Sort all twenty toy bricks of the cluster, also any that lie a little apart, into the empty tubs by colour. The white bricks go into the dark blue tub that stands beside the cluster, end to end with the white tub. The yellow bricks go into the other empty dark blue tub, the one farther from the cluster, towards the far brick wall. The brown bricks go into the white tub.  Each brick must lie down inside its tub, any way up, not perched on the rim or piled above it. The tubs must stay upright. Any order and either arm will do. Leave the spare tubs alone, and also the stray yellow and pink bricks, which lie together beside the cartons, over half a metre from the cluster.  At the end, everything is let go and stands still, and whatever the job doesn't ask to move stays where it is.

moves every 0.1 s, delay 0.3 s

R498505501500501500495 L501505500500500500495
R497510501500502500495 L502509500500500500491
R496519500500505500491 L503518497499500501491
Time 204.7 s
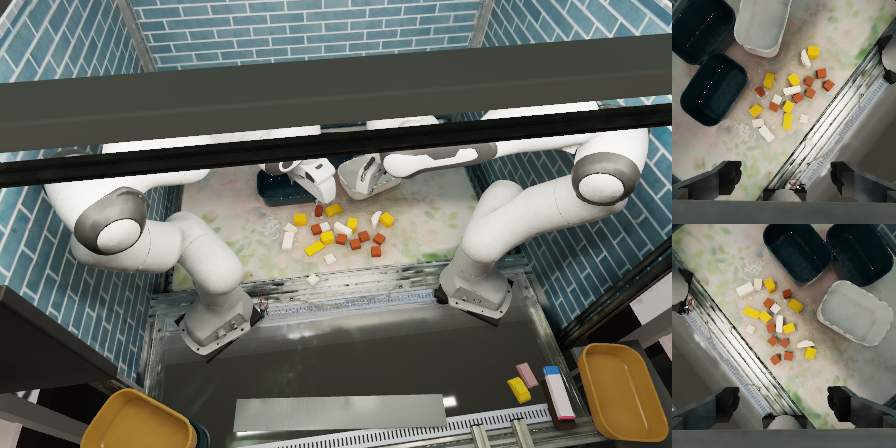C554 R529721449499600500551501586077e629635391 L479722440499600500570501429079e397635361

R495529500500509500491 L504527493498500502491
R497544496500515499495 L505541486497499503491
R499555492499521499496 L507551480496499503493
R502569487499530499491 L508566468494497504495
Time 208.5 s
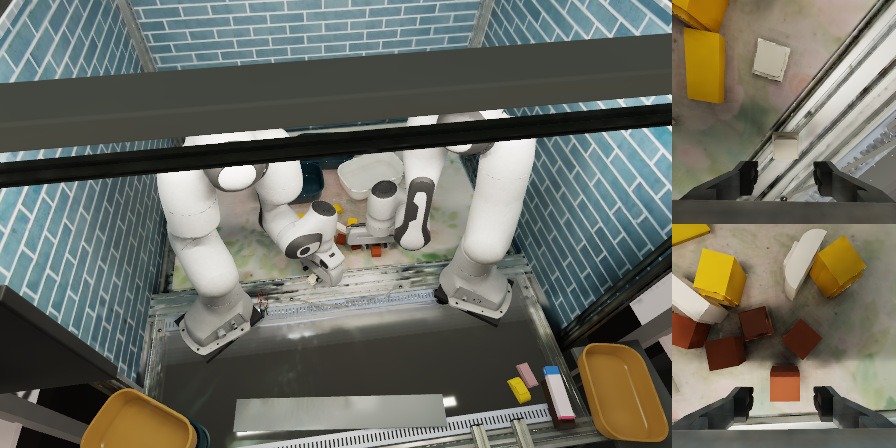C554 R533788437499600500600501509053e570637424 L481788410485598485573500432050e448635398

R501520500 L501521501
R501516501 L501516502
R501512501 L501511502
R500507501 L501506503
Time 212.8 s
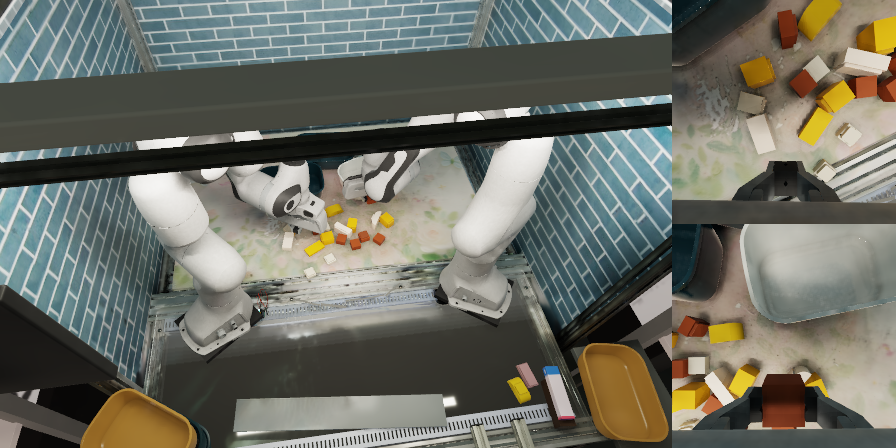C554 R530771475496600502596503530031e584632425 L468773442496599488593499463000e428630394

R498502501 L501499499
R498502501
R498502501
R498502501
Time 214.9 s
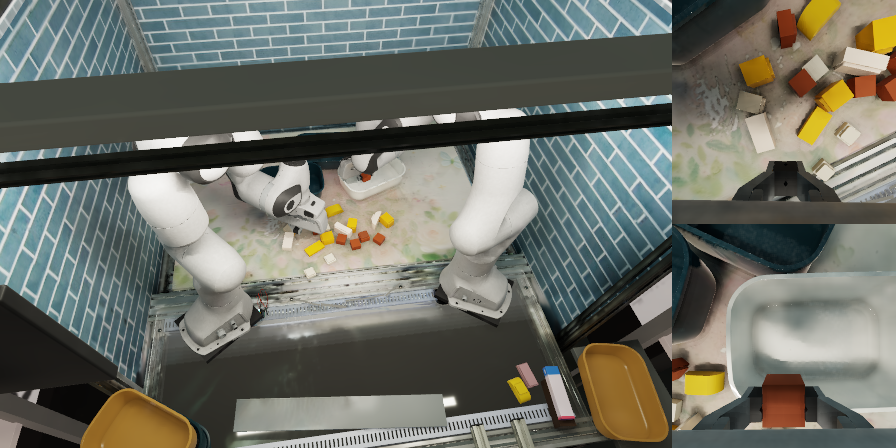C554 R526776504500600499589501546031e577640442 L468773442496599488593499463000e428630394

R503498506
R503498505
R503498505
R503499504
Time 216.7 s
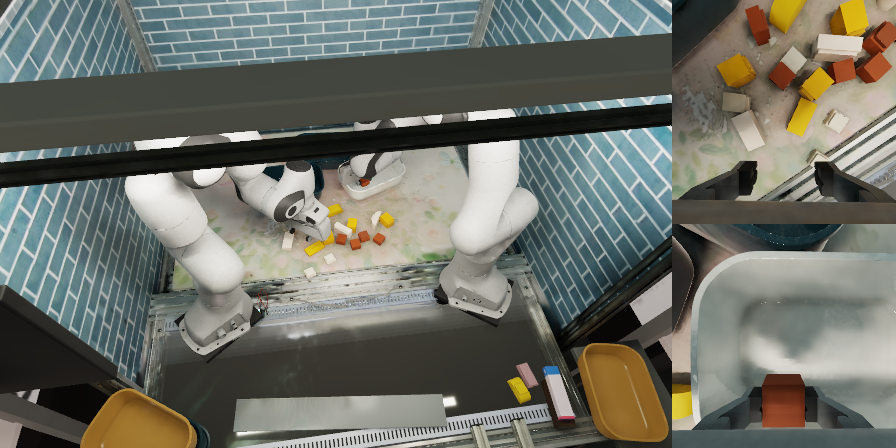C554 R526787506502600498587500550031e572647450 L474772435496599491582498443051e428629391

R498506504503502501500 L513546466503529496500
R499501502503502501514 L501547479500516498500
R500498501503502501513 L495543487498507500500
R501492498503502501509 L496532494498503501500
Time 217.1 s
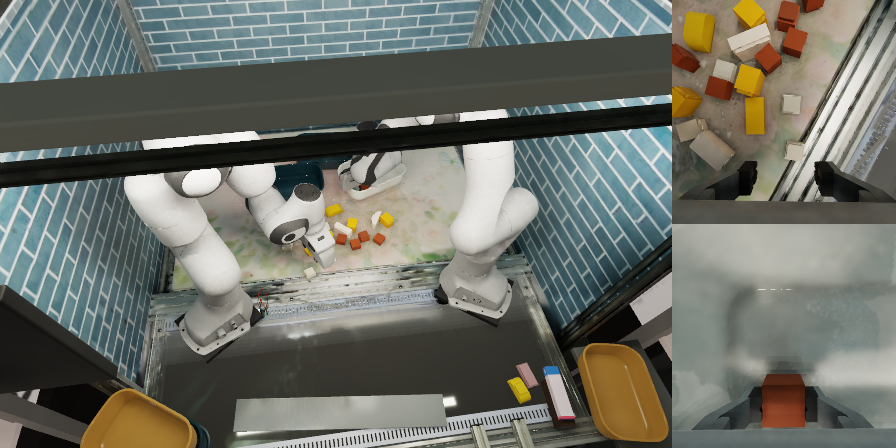C554 R526792506502600497587500550031e570650454 L481776421500600502552502414051e433630391

R503486496503502501500 L500521497
R503476495503502501500 L504512500
R504468494502502501500 L506508502
R504455491502503501500 L507507503
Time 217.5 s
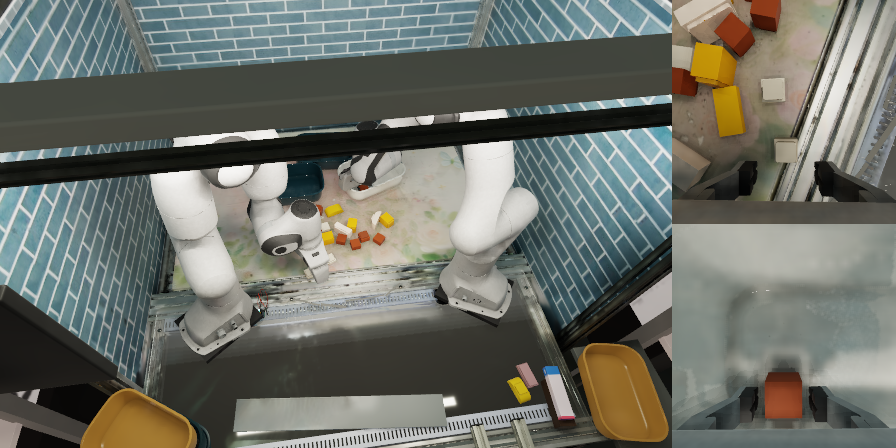C554 R526791506501600498587500550042e571650453 L478785417500600500547501411051e442633398

R503446489501504500500 L507507503
R495453473500513501510 L506507502
R489464457500521501510 L504507502
R482481432500531501505 L502506501
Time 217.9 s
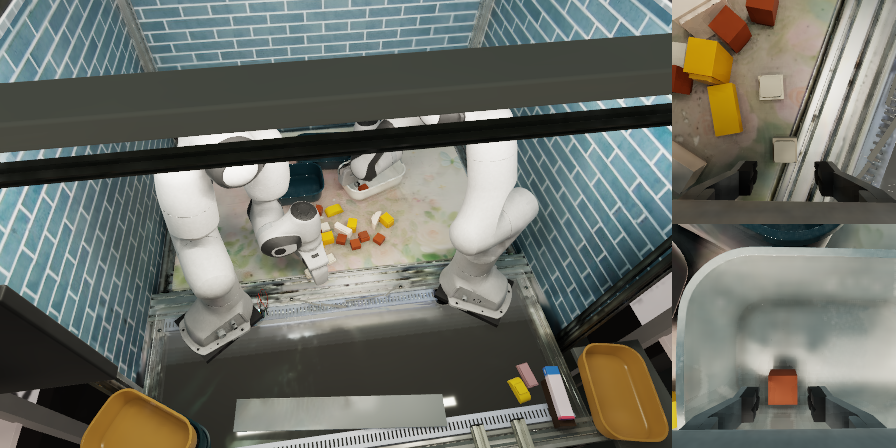C554 R525783508501600500586499550042e573646448 L479785417500600501546500411051e445634399

R478494414500538501500 L501504501
R477509404500541501500
R478520404501542502500
R486528422501535503500 L499497500
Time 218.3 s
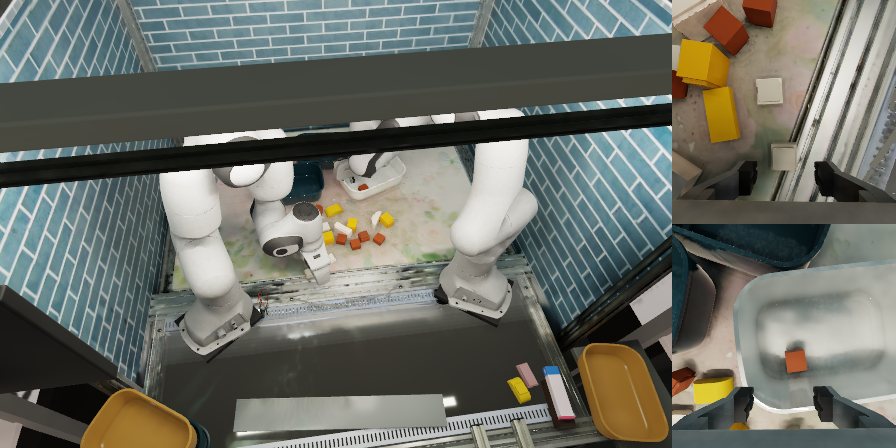C554 R520775495502600500596498528052e575640439 L480787418500600500546500411051e447635400

R494533442501528503500 L499497500
R502529468501519503500 L499497500
R506525487501512502500 L499497500
R506517497501508502500 L499497500
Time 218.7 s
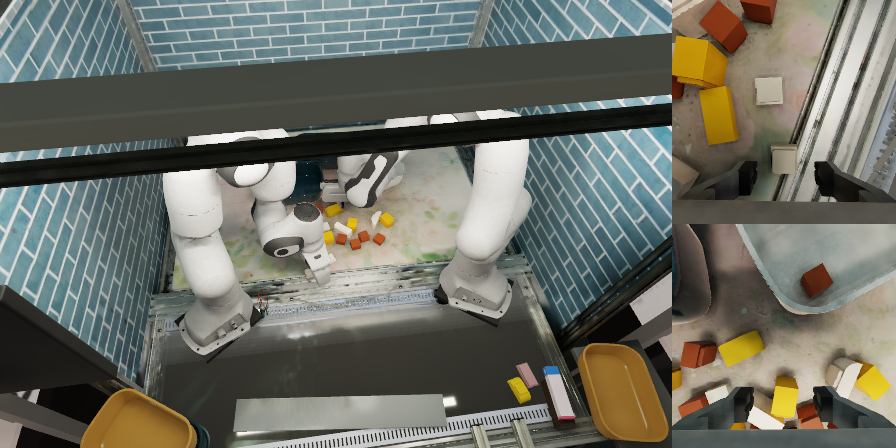C554 R513781469502600499600498494052e570639433 L480788418500600500546500411051e448636401

R504510500501506502500 L499497500
R501505499501505502500 L499497500
R499502498501505502500 L499497500
R499502498501505502500 L499497500
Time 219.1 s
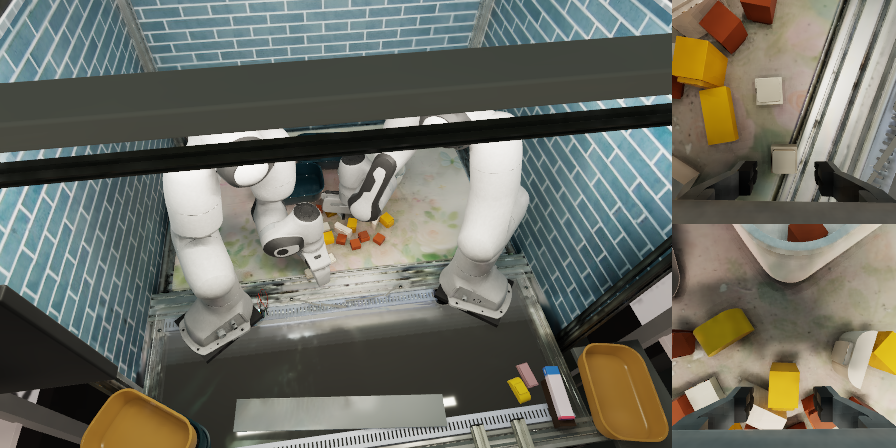C554 R515787466502600499599498488052e566641433 L480788418500600500546500411051e448636401

R499502498501504502500 L499497499
R499502497501503502500 L498498499
R501503497 L497499499
R502502497 L497499498
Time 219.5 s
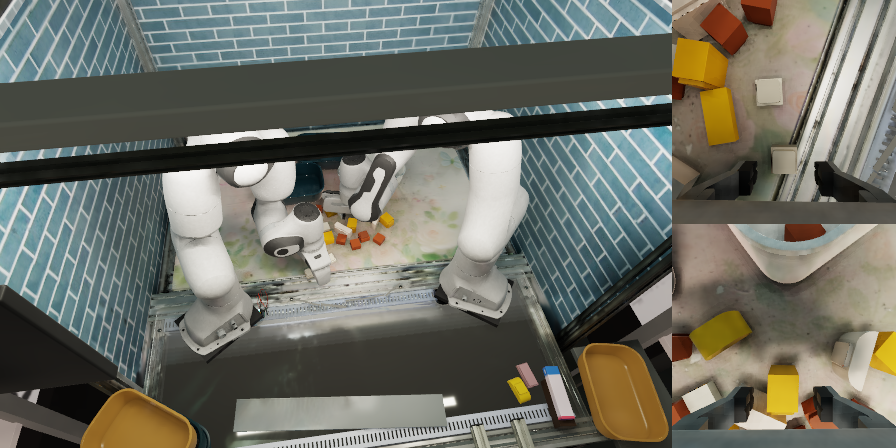C554 R514787466502600499599498485052e566641433 L481787418500600501546500411051e448636401

R502502498 L497500499
L498500499
hold
hold
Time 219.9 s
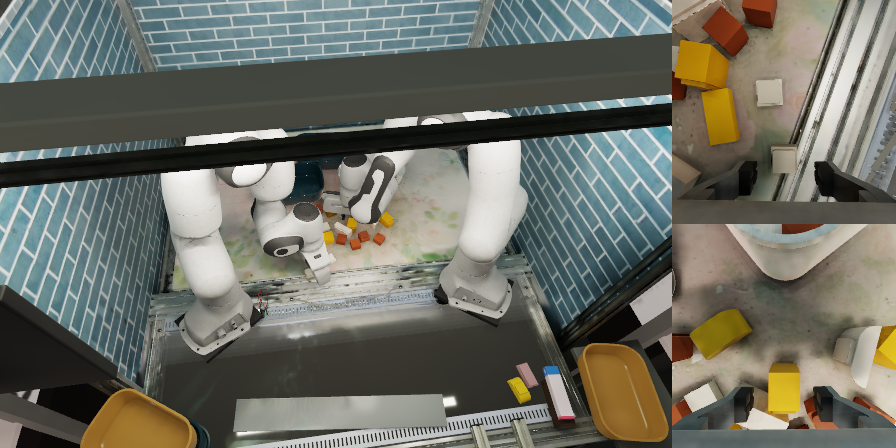C554 R515787465500600500599500484052e565641433 L480787418500600501546500411051e447635400

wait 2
R499504501 L502506501
R498508502 L504511502
R499513502 L504517502
R499516501 L504524502
R498517501 L503528501
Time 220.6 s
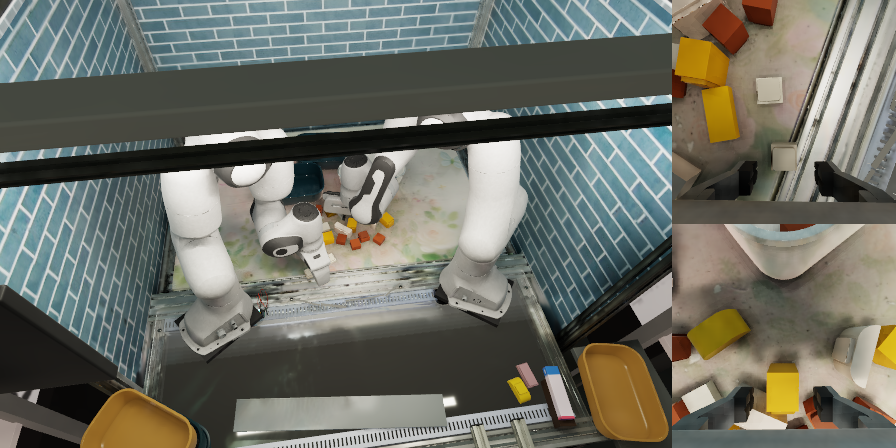C554 R515788465500600500599500484052e565642433 L480787418500600500546500411051e448636401

R498516502 L502530501
R497513502 L503528501
R496509503 L505525501
R495506503 L506520502
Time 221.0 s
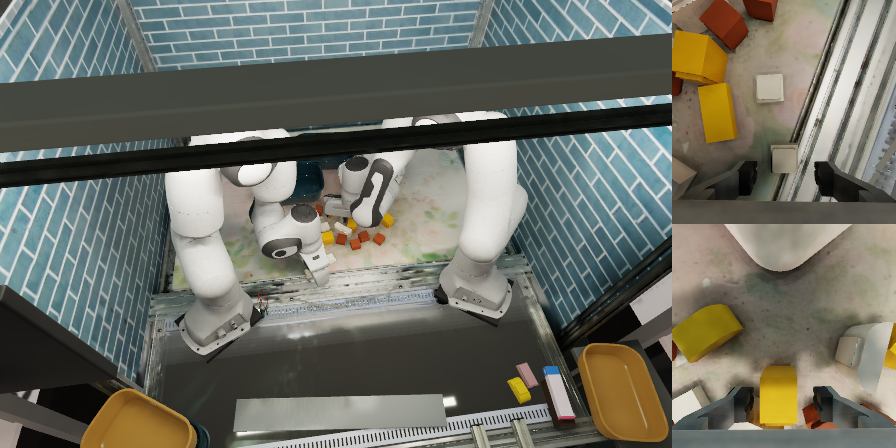C554 R516792464500600500599500483052e562644435 L479790417501600500547500412051e451637402

R495503503 L507516502
R495502503500500500495 L507513503501501501495
R495501503500500500495 L507511503501501500495
R495501503500500500491 L507511503501501500491
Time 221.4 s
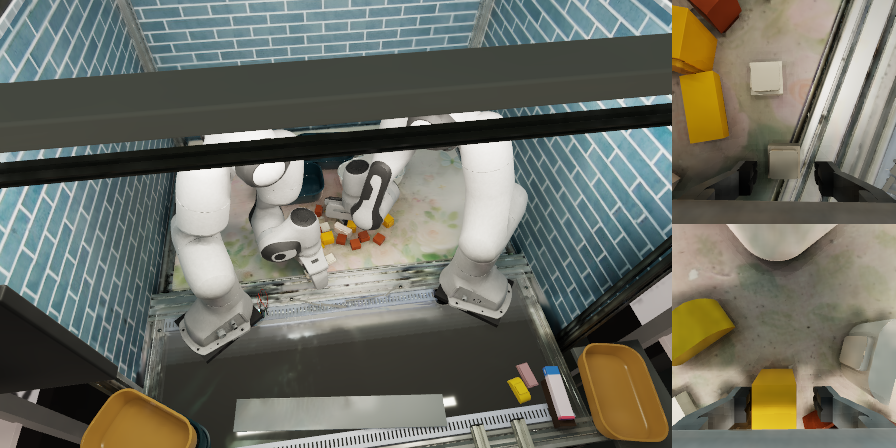C554 R516794464500600500599500483052e561645436 L478793417501600499547499412051e455640405

R496501503500500500491 L506511503501501500496
R497501502500500500494 L505511502501501501495
R499502501 L502510501
L500508500
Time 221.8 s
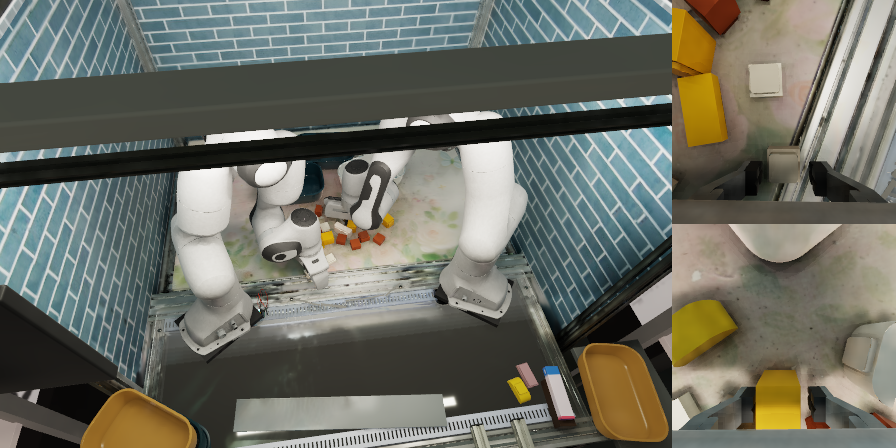C554 R515794465500600500599500483032e560646436 L480794417502600500546499411038e457641405

L499504500
R500500500 L500500500500500500500
R500500500
hold
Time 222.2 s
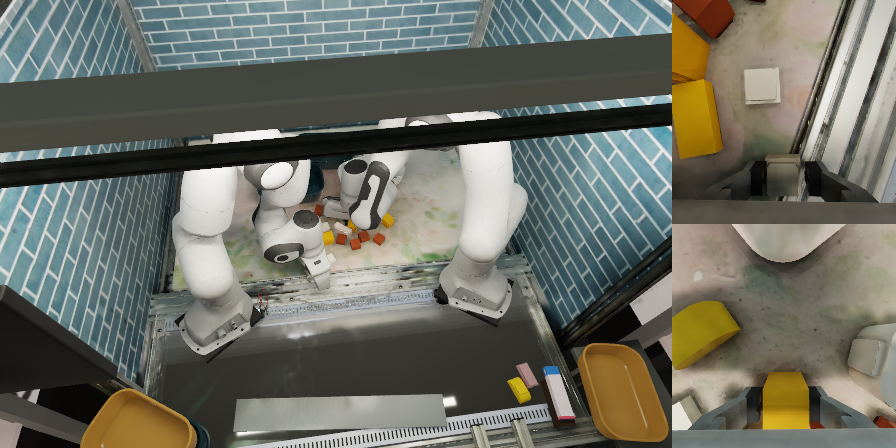C554 R515795465500600500599500483035e560646437 L481795418501600501545500411034e459642405

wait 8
R500500500500500500495 L497501500499499501512
R500500500500500500495 L495502501499499502512
R500500500500500500491 L495503501499499502508
R500500500500500500491 L496504502
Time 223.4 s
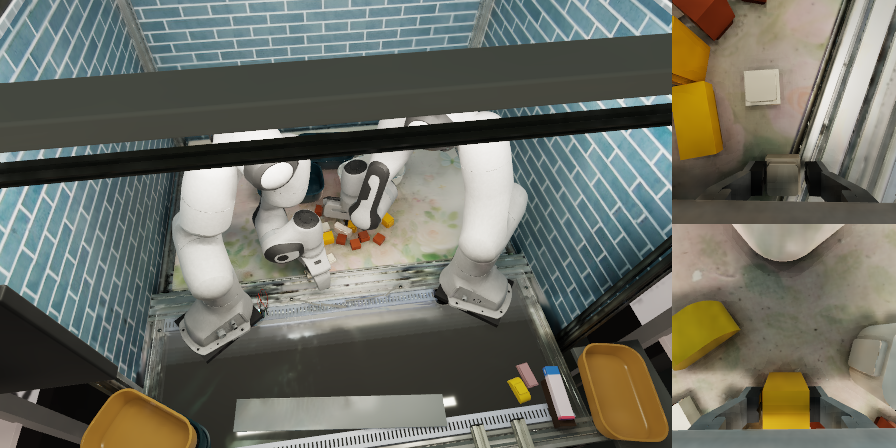C554 R515795465500600500599500483033e560646437 L481795418502600501545500411038e459642405

R500500500500500500495 L496505502
R500500500500500500495 L495506502
R500500500500500500495 L495506502
R500500500500500500506 L495506502
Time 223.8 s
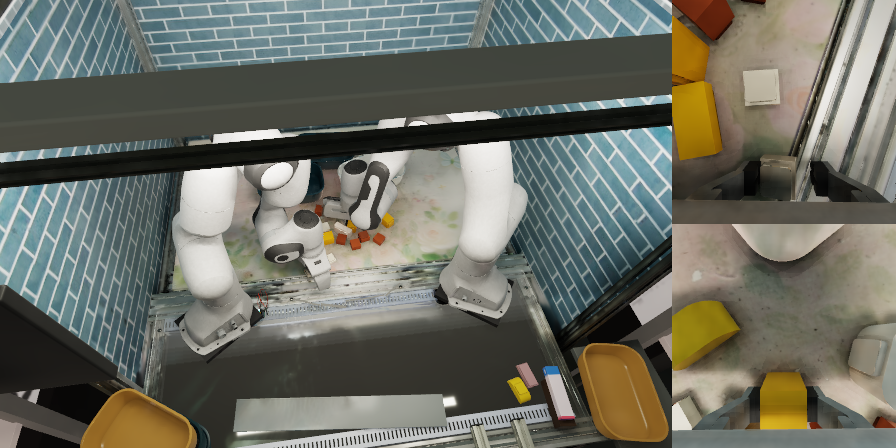C554 R515795465500600500599500483031e560646437 L481795418502600501545500411044e459642405

L495506502
L495506501
L495506501499499502495
L495506501499499502495
L495506501499499502494
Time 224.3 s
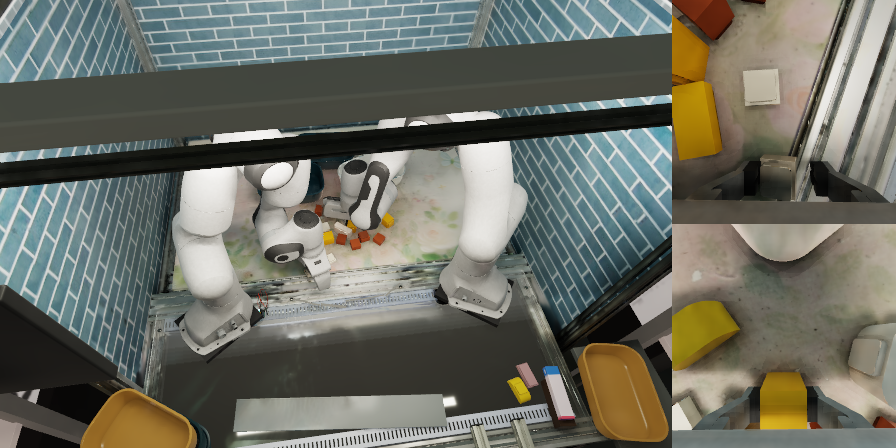C554 R515795465500600500599500483031e560646437 L481795418502600501545500411044e459642405

L496506500
L496506500
L496506500
R503494498 L495505500499499502495
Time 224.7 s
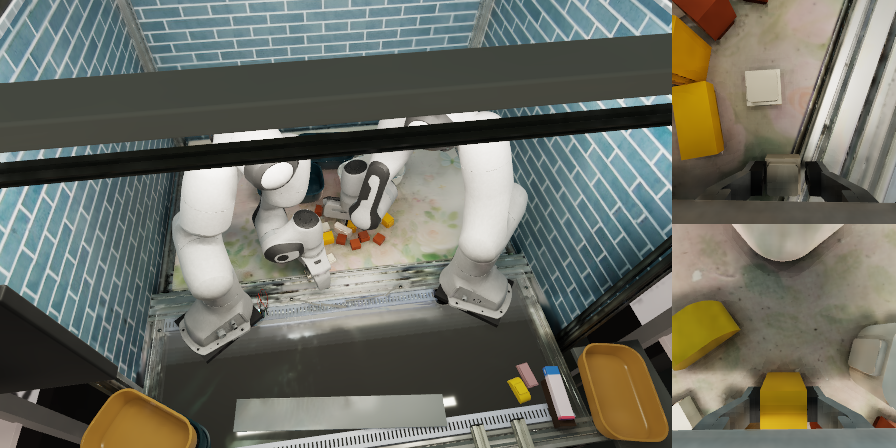C554 R515795465500600500599500483031e560646437 L481795418502600501545500411034e459642405

R505488497 L494505499499499502495
R506478496 L492499498499499502495
R508468495 L489494496499500502491
R508452496 L490484496499500502495
R509439497 L491474497499500502491
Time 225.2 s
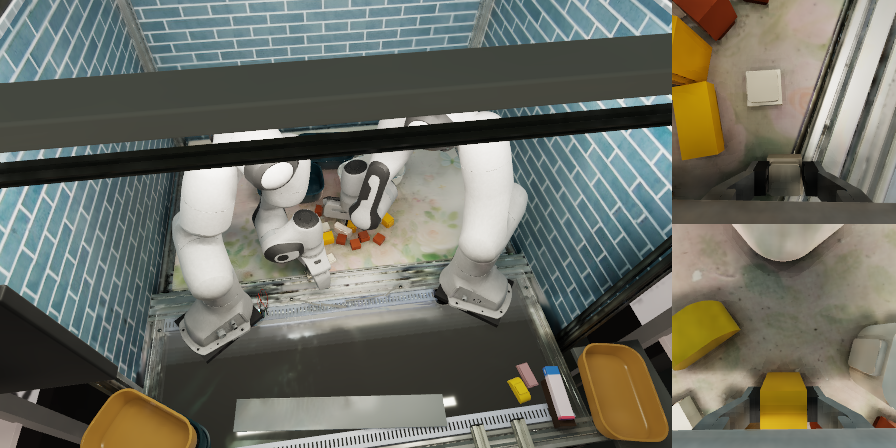C554 R514794465500600500599500483031e561645436 L481795418502600501546500411029e459642405

R504437514500498500500 L496457503499499502495
R499439530500497500500 L504441509499498500491
R491457552499495500500 L494435527501490498491
R482475569499493500500 L481435544502484498495e412466447
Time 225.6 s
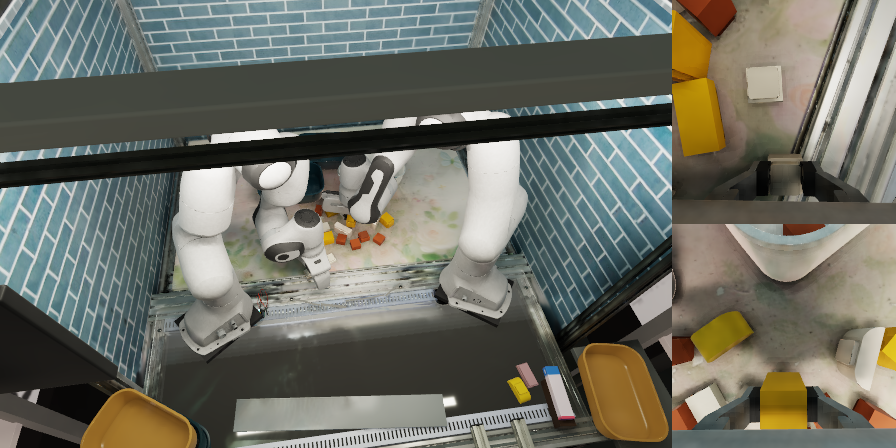C554 R513783467500600501599500483031e567641432 L480794418498600500545500411024e454639403

R476490578498493500500 L462450558502476499495
R473501581497492500500 L449468564502470499495
R472508581497492499500 L446483569502467500506
R470511581496492500500 L448492571501465500500
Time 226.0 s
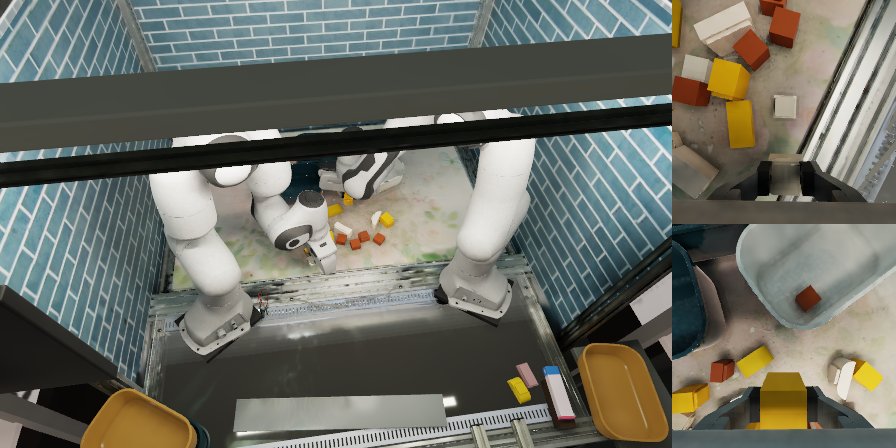C554 R510770484500600503599501488031e573638432 L481779428499600499559499419024e439632398

R469510581497492500500 L455496573500464501500
R468507581497492500500 L461497576499464501500
R467505581497492500500 L465499578499464502500
R466503582497492501500 L466501580499464502500
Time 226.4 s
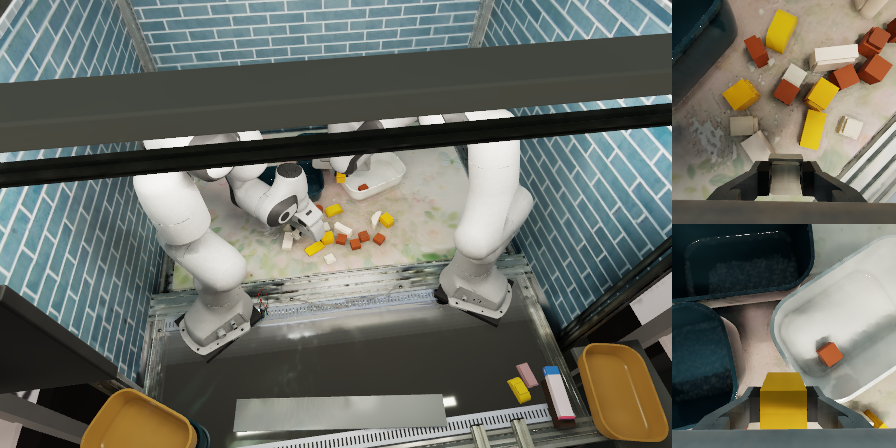C554 R503771508500600503600500494031e567646443 L466775449501600501584499445024e430631398

R467504576497492501500 L466502581498464502500
R469507569497493501500 L465503582498464501500
R474510549497494501500 L469504575498467501500
R479511531497496502500 L473506569498470500500
